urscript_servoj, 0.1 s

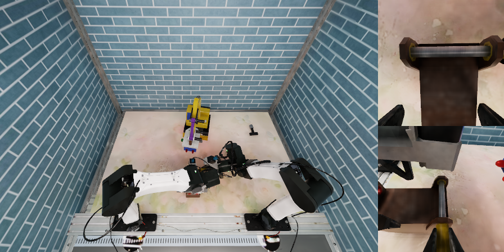R joints 32 88 32 16 -49 -39, 223 -22 103, 3 90 -43, 100 1 8, 15. L joints -71 93 64 -56 -22 -71, 153 44 93, 37 4 -93, 1 -100 -4, 92. Camera -130 62 874, 64 -1 -77, 0 -100 1
servoj([0.5500, 1.5437, 0.5573, 0.2731, -0.8553, -0.6734]) # right
rq_move(212) # right
servoj([-1.2446, 1.6296, 1.1096, -0.9729, -0.3784, -1.2381]) # left
rq_move(1) # left

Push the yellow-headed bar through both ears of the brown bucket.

servoj([0.5481, 1.5400, 0.5535, 0.2815, -0.8430, -0.6719]) # right
rq_move(255) # right
servoj([-1.2531, 1.6042, 1.1464, -0.9867, -0.3924, -1.2548]) # left
rq_move(0) # left
